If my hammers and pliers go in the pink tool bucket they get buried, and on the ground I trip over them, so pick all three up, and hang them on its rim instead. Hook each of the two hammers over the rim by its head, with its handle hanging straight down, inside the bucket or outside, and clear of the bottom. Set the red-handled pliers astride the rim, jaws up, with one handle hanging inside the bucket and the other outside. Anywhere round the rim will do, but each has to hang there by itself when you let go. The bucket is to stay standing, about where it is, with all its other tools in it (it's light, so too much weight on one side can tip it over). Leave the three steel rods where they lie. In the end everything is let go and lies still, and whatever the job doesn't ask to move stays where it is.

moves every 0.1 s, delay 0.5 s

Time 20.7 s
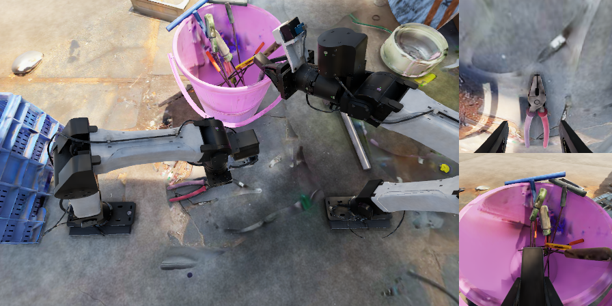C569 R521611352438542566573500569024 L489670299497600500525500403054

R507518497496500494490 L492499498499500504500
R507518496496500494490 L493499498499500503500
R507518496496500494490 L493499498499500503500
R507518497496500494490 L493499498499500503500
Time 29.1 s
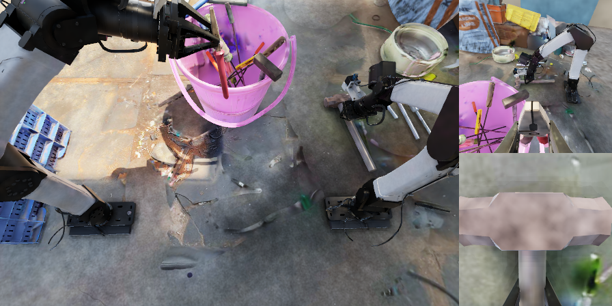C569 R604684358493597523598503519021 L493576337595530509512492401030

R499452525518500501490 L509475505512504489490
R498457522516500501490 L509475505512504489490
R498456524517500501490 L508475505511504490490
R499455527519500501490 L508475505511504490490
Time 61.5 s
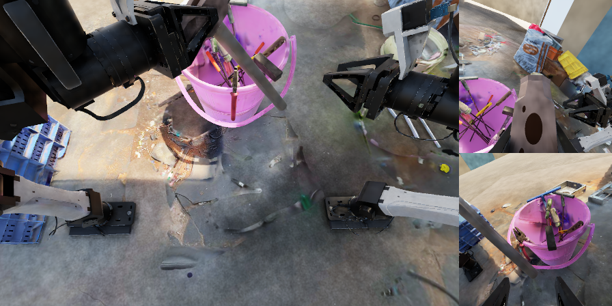C569 R543581320430536562571527565049 L489552324573510568566464435036

R503564498484501478500 L463430490527498481490
R502565499484501478500 L479441489523503482490
R503564499484501478500 L486443489521505482490
R504564499485501478500 L489443490520505480490
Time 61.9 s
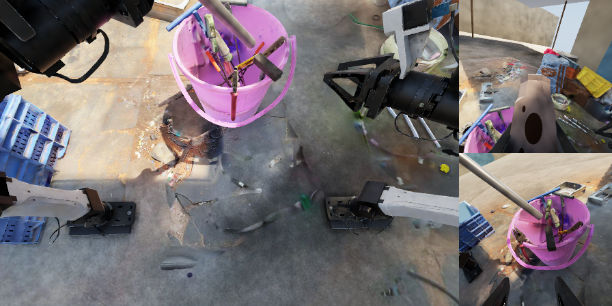C569 R543581321430536562571527565049 L474541338560496580578479441036

R504564499485501478500 L491443494520503480490
R504564498484501478500 L490443496520502479490
R503564499484501478500 L491440498521501478490
R503564499484501478500 L488434498522500474490
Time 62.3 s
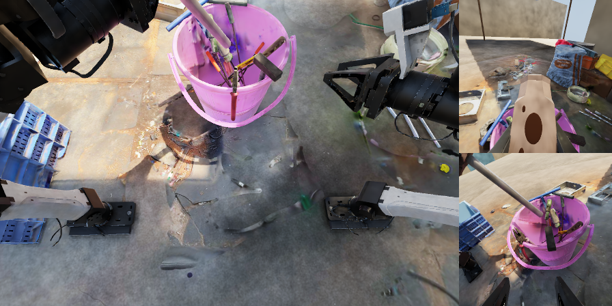C569 R543581321430536562571527565049 L473554347557505582582493443036

R504564499484501478500 L487426498525499471490
R504563498485501478500 L486417497527498468490
R504563498485501478500 L486407496530497466490
R504564498484501478500 L486395494531497464490
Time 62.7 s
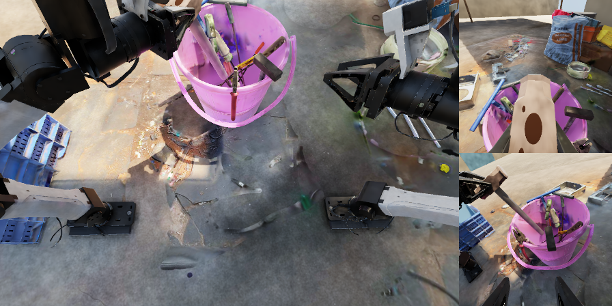C569 R543581321430536562571527565049 L479575351560523577579499438036

R504564499484501478500 L486385495533497462490
R504564499484501478500 L486377495533497461490
R504564498484501478500 L486373495534496461490
R503564498484501478500 L487378497530496465490
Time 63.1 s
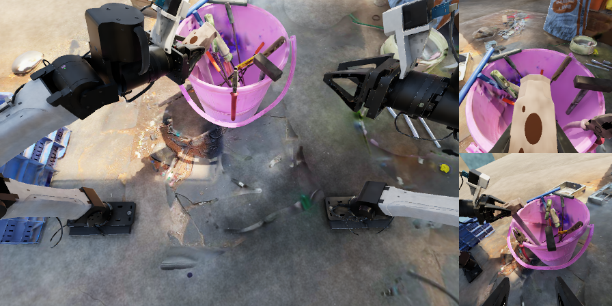C569 R543581321430536562571527565049 L481598353558538572577502437036

R503563498484501478500 L489393498526496470490
R504563498484501478500 L491414499520497477490
R505563498485501479500 L493436501515497482490
R505564498485501478500 L493460500509497489490
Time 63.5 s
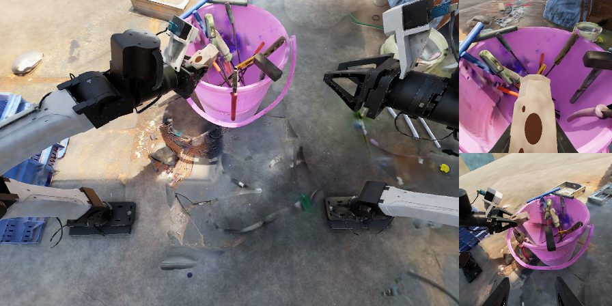C569 R543581321430536562571527565049 L481610353557542571577502436036

R504566499484501478500 L493484499503497496490
R502567500484501477500 L491501497499497500490
R503567499484501478500 L489518496494497505490
R503566499484501478500 L489517496495497505490
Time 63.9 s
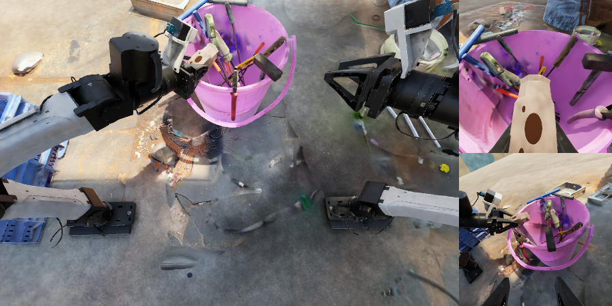C569 R543580321430535562571527565049 L481610353558540571577502436036

R503566499484501478500 L489516496494497505490
R502567499484501477500 L489516496495497505490
R502567499484501478500 L489516496494497505490
R503566499484501478500 L489516496494497505490
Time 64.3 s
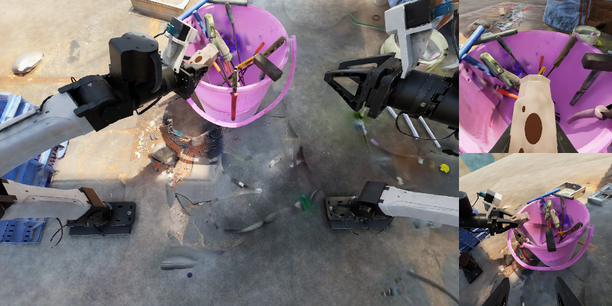C569 R543580321430535562571527565049 L481610353558540571577502436036

R503566500484501478500 L489516496494497505490
R502567500484501477500 L489516496495497505490
R502567499484501478500 L489516496495497505490
R503566498484501478500 L489516496495497505490
R503566499484501478500 L489516496494497505490
R502567500484501477500 L490516496494497505490
R503567500484501477500 L490516496495497505490
R503566499484501478500 L489516496495497505490
R503566498484501478500 L490516496494497505490
R503566498484501478500 L490516496494497505490
R503567499484501478500 L489516496494497505490
R503567500484501477500 L489516496494497505490
R503567500484501477500 L490516496494497505490
R502567499484501477500 L490516496494497505490
R503566498484501478500 L489516496495497505490
R503566499484501478500 L489516496495497505490
R504566499484501478500 L490516496494497505490
R503567499484501478500 L490516496494497505490
R502567499484501477500 L489516496495497505490
R502567499484501477500 L490516496494497505490
R503567499484501477500 L495506498497498502526
R504566499484501478500 L501496500499500500526
R504566499484501478500 L501496500499500500524
R503567499484501478500 L501496500
R502567499484501477500 L492489490498499501500
R502567499484501477500 L483481480497498502500
R502567499484501477500 L473474469497498503500
